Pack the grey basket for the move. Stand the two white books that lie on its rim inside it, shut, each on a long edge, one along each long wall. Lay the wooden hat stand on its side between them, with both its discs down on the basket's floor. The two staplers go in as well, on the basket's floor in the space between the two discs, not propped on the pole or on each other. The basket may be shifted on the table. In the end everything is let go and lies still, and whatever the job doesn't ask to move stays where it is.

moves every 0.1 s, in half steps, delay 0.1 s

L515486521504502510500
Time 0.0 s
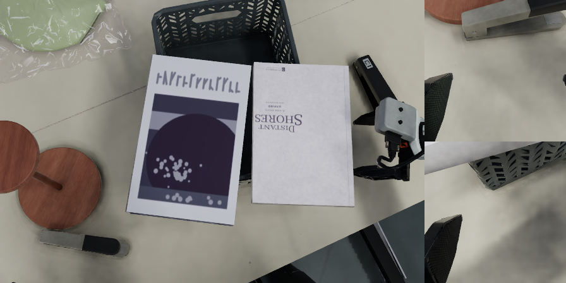C575 R555688299425566503519517597084e594655252 L432690244531563571594493466084e455658181

L529472545508506518500
L542462561512508524500
L528472542508504516500
Re506486500 L532476544509506519494
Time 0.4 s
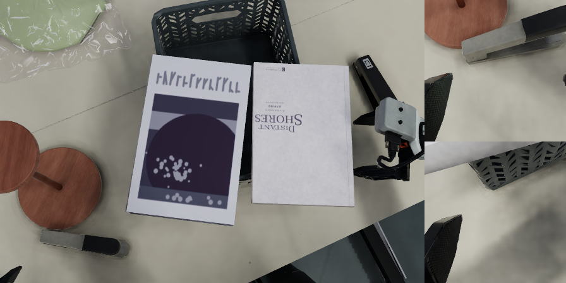C575 R555688299425566503519517597084e594654252 L436686250526563573593504463084e455658181

Re506482500 L536476550512506524494
L537476552513506525500
R499494497515500500500 L537478552516506528500
R503486497532498496500 L539478557519508532500
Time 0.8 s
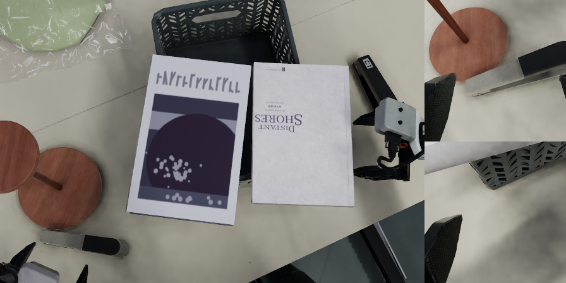C575 R555688299425566503519516597084e595653251 L442681259520561577590520461079e455659183

R503478499547496496493 L542480561522512535493
R500472506554494496493 L541484558524512536493
R501474507554496495492 L537488550526512537493
R501472507553496492495 L536490548528516536500
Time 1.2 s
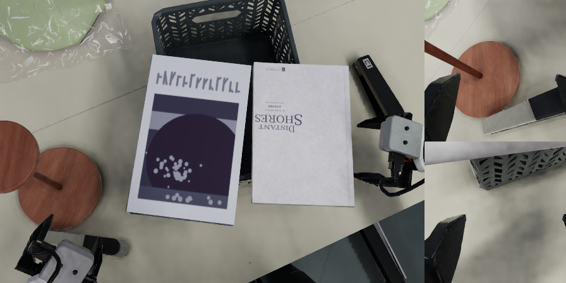C575 R556686298425564517518494598077e597654243 L448678269513553584581543460072e454661187

R500476504551496491494 L534490544529518534500
R501476503551494493500 L532490542530520532500
R501480503551494493495 L528494538531520530500
R502480501551494493500 L527494535531522530500
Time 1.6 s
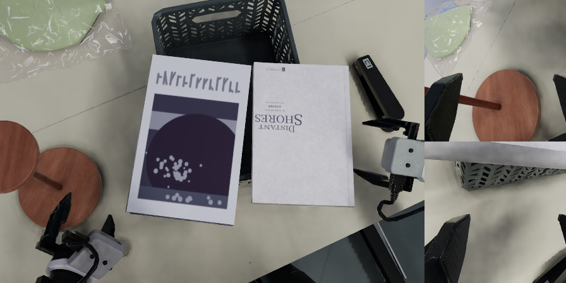C575 R556683299427559535517466592070e597657236 L454676276513540591567564462069e454663189

R498482499551494491500 L526494532531524530500
R499484497551494491500 L526494530531524530500
R497484497549494492500 L525494528530526528500
R497484497549494492500 L526496526530528526500
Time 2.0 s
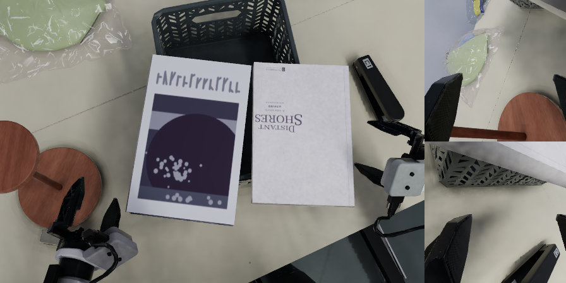C575 R557680299429549550514439578068e595661230 L457675282518526595550581468069e454666192

R497486497547494491500 L525496523529530523500
R498488495547496491500 L524496521529532523500
R496488494547494491500 L522496520528532522500
R494488493547494491500 L523496518526534522500
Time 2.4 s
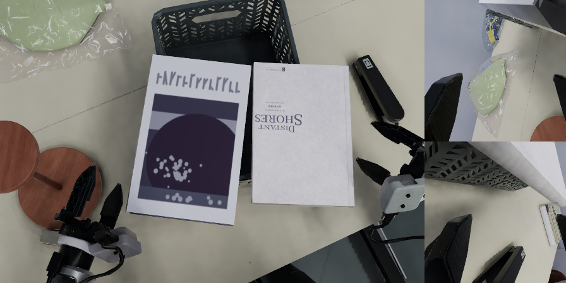C575 R557678300430536562510419558068e592666226 L460673286531512594532592477069e453667197

R494488493547492491500 L523498518524534521500
R493488491546492493500 L521496517522536520500
R493488491544492492500 L519498517520536519500
R491490490537494494500 L516500513515532515500
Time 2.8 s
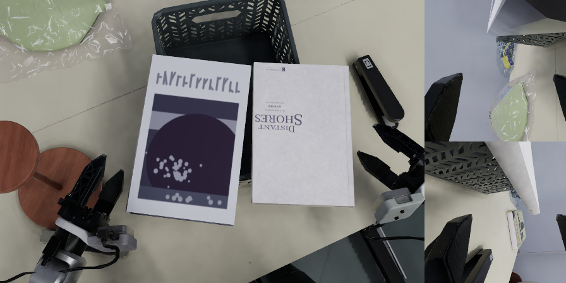C575 R557675300430520569505405532068e587671225 L463671290548503588515598488069e451666207

R493494491530494495500 L516502509511526511500
R493494491526494496500 L514500508507522509500
R493494491524494495500 L513496510509522510500
R493492491523494497500 L513494510509522510500
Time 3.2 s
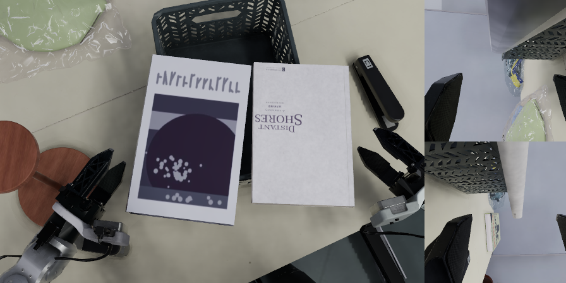C575 R557673300430508571501401512068e583674226 L464670292562501579505600495069e450663218

R493494491523494497500 L511498509507522509500
R493496491513496499500 L509502504502514505500
R493500491504496500500 L506506500499508502500
R492498492 L504500500
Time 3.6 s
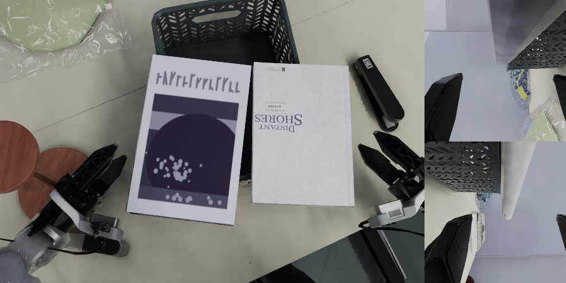C575 R557673300430502572499400503068e581676227 L465671293568501573500600498069e450660224

R492496492502494501500 L506496502
R492496492 L507492505
R492496492 L507490505
R493498495 L505492504
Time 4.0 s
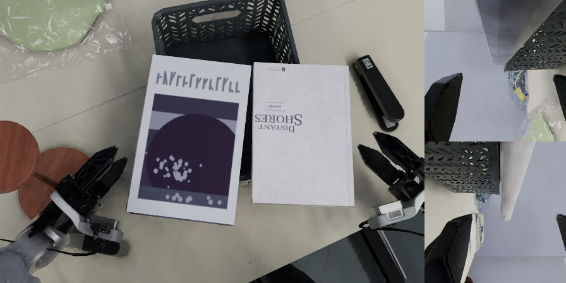C575 R556672300429502571499400502068e581676227 L465671293568502573500600497069e450660224

R493498495 L502494501
R497496497
R498496499
hold
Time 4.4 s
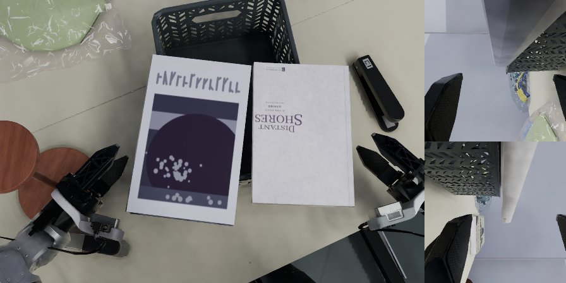C575 R556672299429502570499400502068e581676227 L466670293569501572500600498069e450659224

hold
hold
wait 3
L518502503499512502500
L537502505500524500500
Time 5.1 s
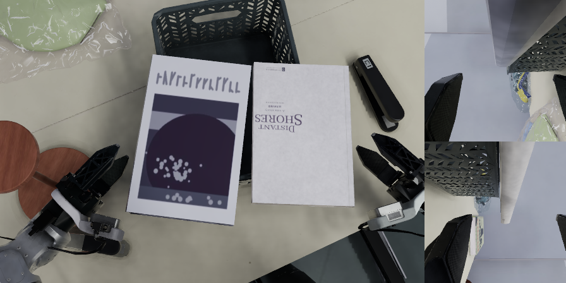C575 R556672299428501570500400502068e581676227 L466669293570500572501600499069e450659225

L544512503497528503500
L539524499492526503500
L529522497492520503489
L522520498492516503489
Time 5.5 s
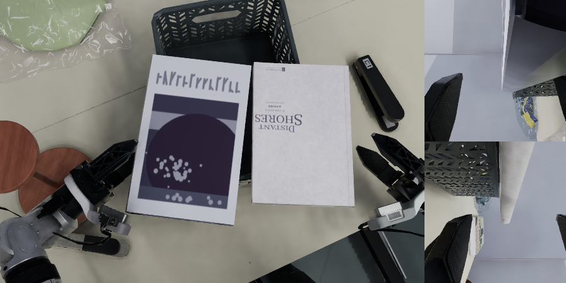C575 R556672299428501570500400502068e581676227 L473668295580499560501600501067e452655233

L516516498495512502487
L515514500497510503492
L511512500497506503460
L506510500498504504460
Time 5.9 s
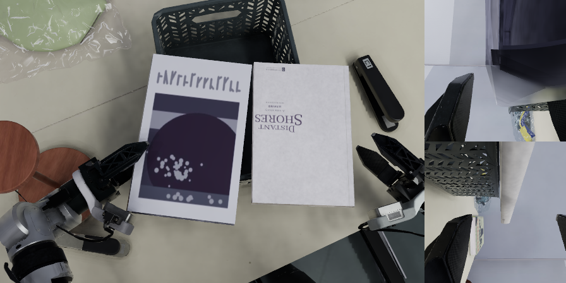C575 R556672299428501570500400502068e581676227 L476669294584500554501600498045e454653237

L503506499499502502474
L502502501499502502486
L502500501499500502486
L502502501501500503486
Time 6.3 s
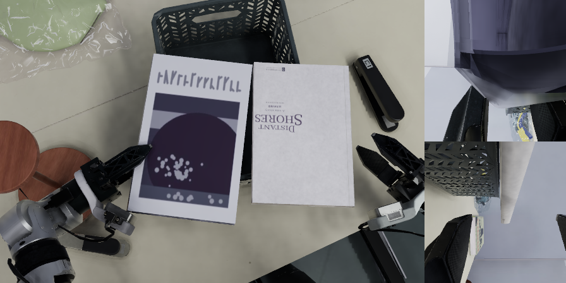C575 R556672299428502570500400502068e581676227 L476670294584501554501600498027e454653238

hold
hold
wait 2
L496476498505490504490
L492450499512482507490
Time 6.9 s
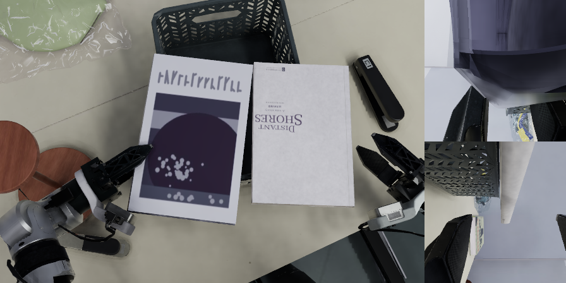C575 R556672299428502570500400502068e581676227 L477670294584501554500600498027e454653236

L491414505517472516490e464522416
L495390517523468523490e469504429
L502380531522468526490
L516378535518478525490
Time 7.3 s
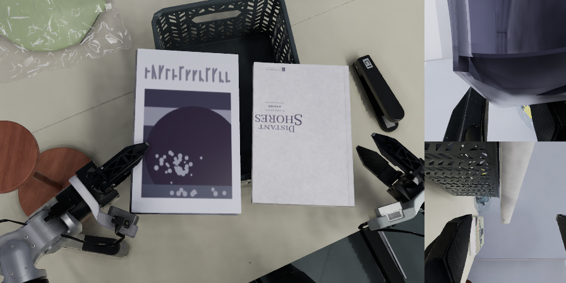C575 R556672299428502570500400502068e581676227 L475665295574514566482598499027e448657224

L520384534514486528490
L517396537509488530490
L520420536502492531490
L519438532497496533490
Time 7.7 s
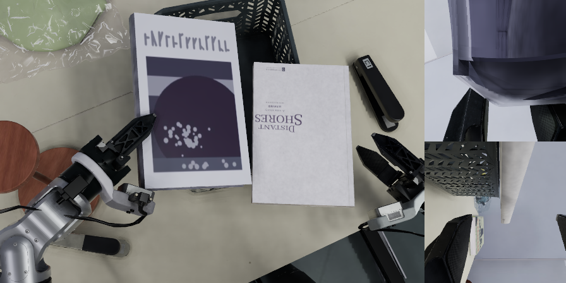C575 R556672299428502570500400502068e581676227 L479651301563529572459591499027e447651226

L517452531495498528490
L513462525495498522490
L509470521495498517490
L505472513500500511490
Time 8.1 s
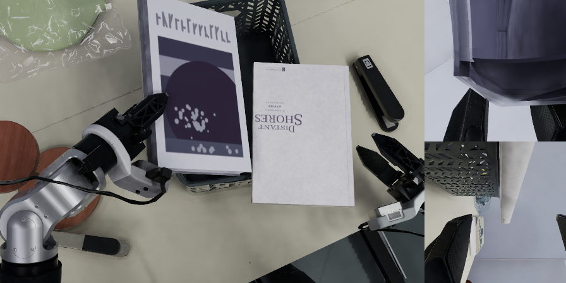C575 R556672299428502570500400502068e581676227 L482647306553547570439579493027e448643233

L507470514501500507490
L509470515501502509490
L510468517500502511490
L510470517500502511490
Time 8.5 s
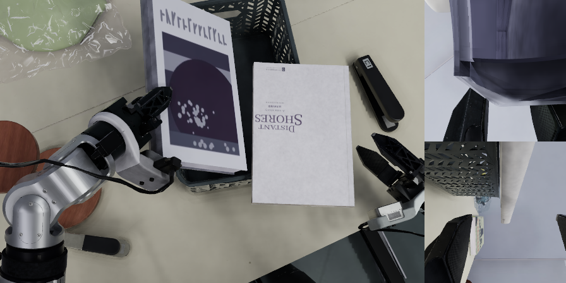C575 R556672299428502570500400502068e581676227 L483647308548556568431571490027e450639237

L506474511501500507490
L503474508
L500472504508500497490
L503468503509500493490
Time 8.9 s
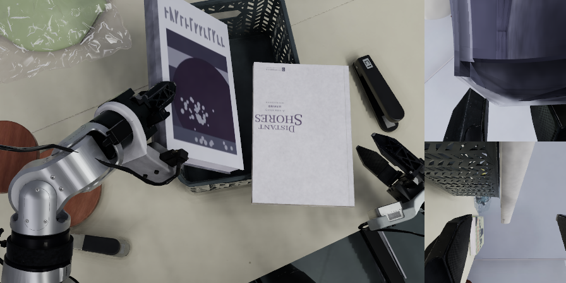C575 R556672299428502570500400502068e581676227 L483647309544562565426566487027e452637240

L505468504509500493490
L505466504509500493490
L502470505509500493490
L503476503507500494490
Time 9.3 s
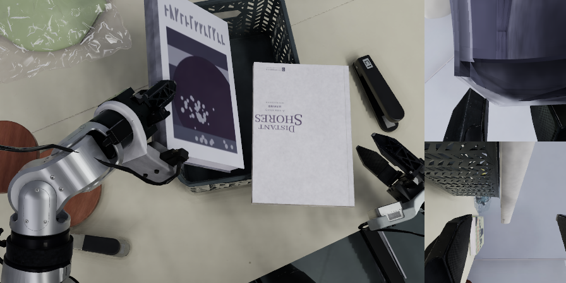C575 R556672299428502570500400502068e581676227 L484646309544560566426566489027e452636240

L502488501
hold
hold
hold
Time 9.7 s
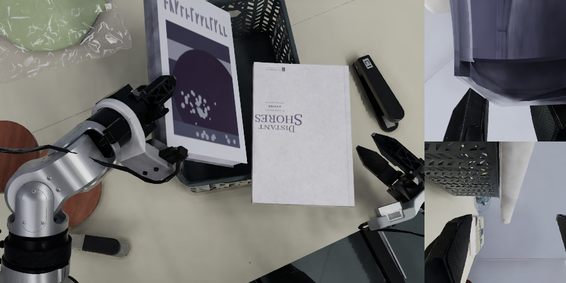C575 R556672299428502570500400502068e581676227 L484643310545558568428568490027e453636240

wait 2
L499502508498500514490
L498502516497498529490
L497512523491498542490
L493528521487496547490
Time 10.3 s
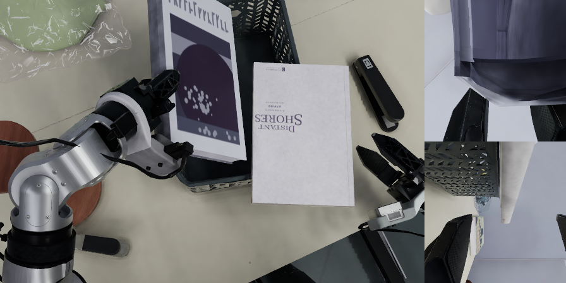C575 R556672299428502570500400502068e581676227 L485641311541561568422562491027e455633242

L495540517484494548490
L496542514484494548490
L498548510484494548490
L497552507485494550490
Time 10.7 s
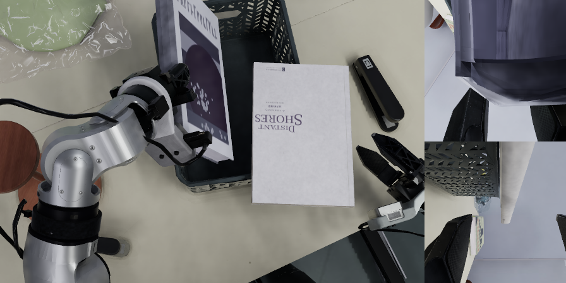C575 R556672299428502570500400502068e581676227 L488646314522575563408538488027e462628247

L491556507487492551490
L488556508489492552490
L481558509491492553490
L476560510493492553490
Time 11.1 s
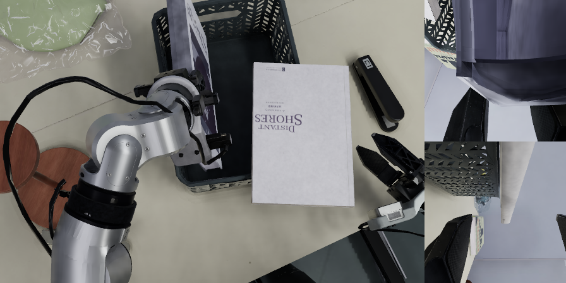C575 R556672299428502570500400502068e581676227 L490654315506581558402517486027e467628251

L469564507494492550490
L465568505496492542490
L467566501498494530490
L473558502500494522490
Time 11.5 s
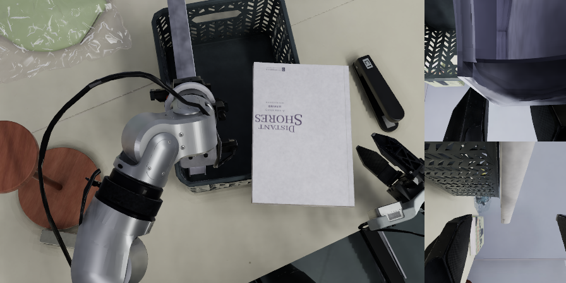C575 R556672299428502570500400502068e581676227 L489664316489583555401497485027e470631253

L478540495508496516490
L483528489515498515490
L484522487517498516490
L486518488516498518490
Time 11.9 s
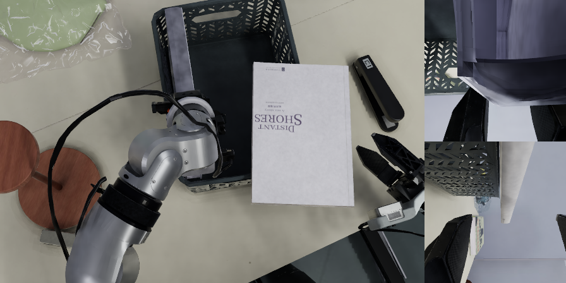C575 R556672299428502570500400502068e581676227 L489671314487580559401495484027e467637251

L485512494511498511490
L484508498507496503490
L484504502504496495514
L484504502504496491512
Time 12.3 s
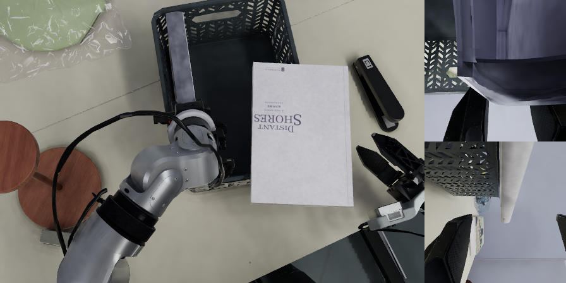C575 R556672299428502570500400502068e581676227 L489673313488577563401497484028e463640249

L487506501504498495508
L487518495
R485502505500490500500 L485490494496498509500
R468502508500478500500 L483460493494500508500
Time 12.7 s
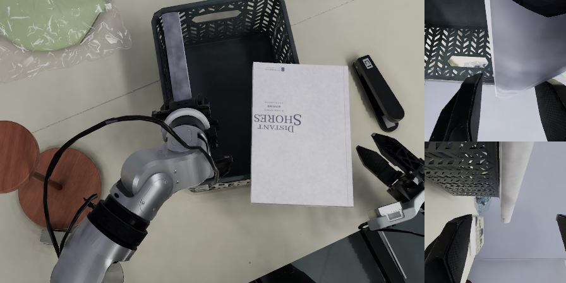C575 R555672299428502569500400502068e582676228 L489670314493574566401505484038e462640248

R471504507500480500500 L484464491492500508500
R477506503498484499495 L468472482483502504500
R480508502498486499495 L454472474474504500500
R478504506499484497500 L441462469471506497500
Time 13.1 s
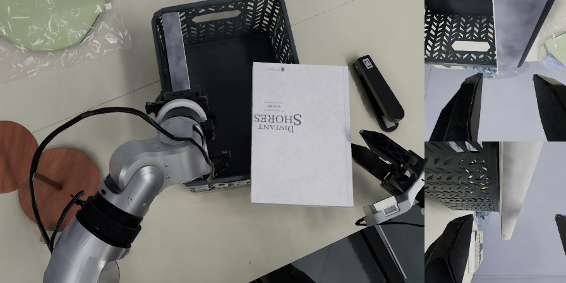C575 R551672300421501561500400502064e583675233 L487660313495576565401506485038e461634248

R481506505499486497487 L438480457466506492500
R485504505499490497487 L431494447464502492500
R486504503500490500493 L426502443464500494500
R488502504500492500487 L427512437466494494500
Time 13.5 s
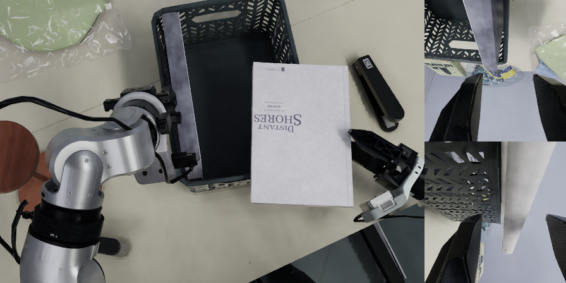C575 R548672301416502555499400502051e584675236 L478650307504584554402513487038e459625245

R490504502500492500487 L425526432467486497500
R490504502501494498493 L426530428469480496500
R492502503 L450528449478488502500
R495502502501498498462e508492501 L455534447480482502500
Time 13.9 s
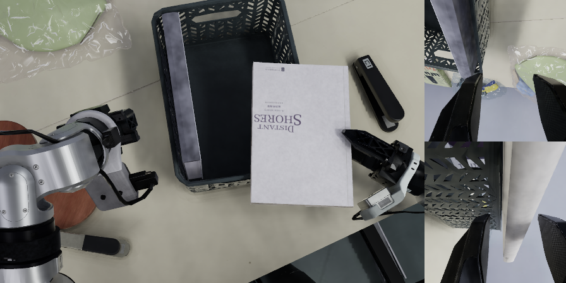C575 R546673301414502551499400502038e584674239 L467649297507590544404518478038e455622239

R499500502500500500462e512490498 L452540439481474505500
R499500502501500498476 L448542437481470505500
R497500501500500500486 L459550437482468506500
R499500502501500498486 L459554433484462506500
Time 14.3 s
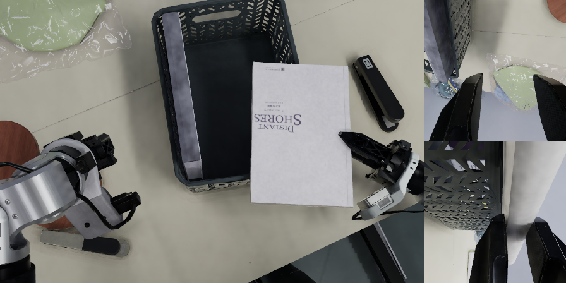C575 R546673301414502550499400502015e585673239 L460650289503591541409519464038e449623230

R499500502500500500486 L455560427488454508509
L464560431490454509509
R505476504501500492490 L468562437491454511511e490502435
R510452508501500483490 L468560441492454514507e495500444
